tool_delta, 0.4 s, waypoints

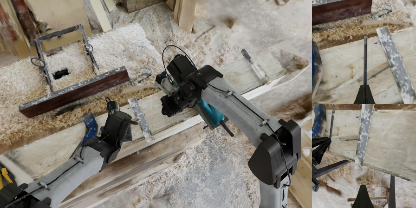R 30 679 311, -47 88 -4, 74 42 53, 0. L -139 746 283, -3 77 63, 99 -6 13, 5. Camera 806, 0 89 45, 100 0 0

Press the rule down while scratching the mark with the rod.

R497498497501500500500 L488487508506499503495
